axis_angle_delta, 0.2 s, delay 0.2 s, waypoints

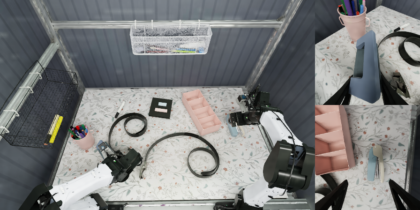R 396 -376 128, 47 7 -88, 13 -99 -1, 92. L 218 275 87, 61 48 -63, 64 -77 4, 56. Camera -111 44 898, 62 0 -78, -1 -100 -1

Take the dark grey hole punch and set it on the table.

right position: -0.2 -1.2 -1.6; rotation: -0.47 0.77 -0.43 1.2; gripper: 9.3
left position: -2.9 6.0 -4.0; rotation: 0.37 -0.07 0.93 14.7; gripper: 1.5
